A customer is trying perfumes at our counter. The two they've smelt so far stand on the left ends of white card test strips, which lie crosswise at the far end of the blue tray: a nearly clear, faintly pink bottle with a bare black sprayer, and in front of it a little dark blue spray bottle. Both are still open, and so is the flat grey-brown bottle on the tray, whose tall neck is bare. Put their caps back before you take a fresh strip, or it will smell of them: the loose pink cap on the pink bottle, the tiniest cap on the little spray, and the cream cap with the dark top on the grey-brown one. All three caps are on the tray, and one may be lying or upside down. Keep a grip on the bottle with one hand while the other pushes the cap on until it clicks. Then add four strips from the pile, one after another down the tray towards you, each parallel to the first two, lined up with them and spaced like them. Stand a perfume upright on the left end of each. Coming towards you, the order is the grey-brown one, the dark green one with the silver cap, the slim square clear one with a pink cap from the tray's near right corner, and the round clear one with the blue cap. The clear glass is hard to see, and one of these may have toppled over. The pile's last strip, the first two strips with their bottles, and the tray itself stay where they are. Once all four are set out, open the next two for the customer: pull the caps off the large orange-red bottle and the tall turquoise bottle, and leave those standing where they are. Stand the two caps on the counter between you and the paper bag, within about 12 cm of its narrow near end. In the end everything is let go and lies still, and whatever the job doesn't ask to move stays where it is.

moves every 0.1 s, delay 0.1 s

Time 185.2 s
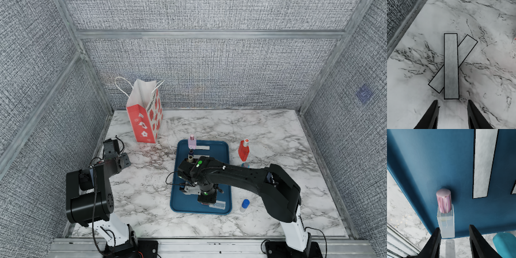C551 R519714325516599501519496598036 L409717372474582551589500546037

R508510487494499496500
R508509487494499496500
R507507489494499496500
R505504491495499497500
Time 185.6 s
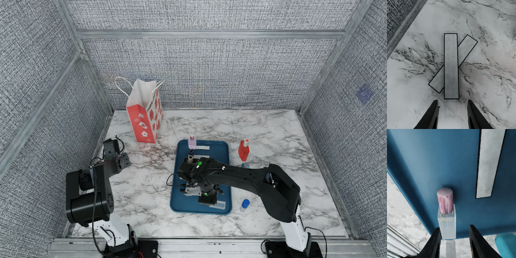C551 R520715324518598500518497598036 L409717372474582551589500546037

R504502493496499498500
R503500495
R502499497
R501499498
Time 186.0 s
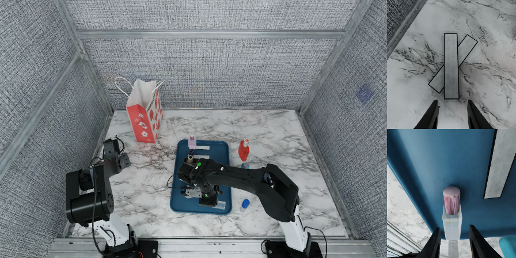C551 R521716322520598497517500598036 L409717372474582551589500546037

hold
hold
hold
hold
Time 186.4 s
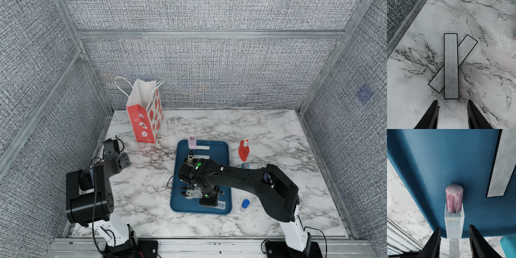C551 R521716322521598496517500599036 L409717372474582551589500546037

R501505501
R502510501
R502514501
R501514502
R498511504
R497510504502500502500
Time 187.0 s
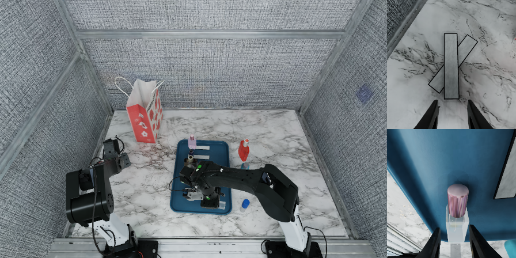C551 R523719321522597495517501599036 L409717372474582551589500546037

R497510505502500502500
R499511504
R499512504
R498509504
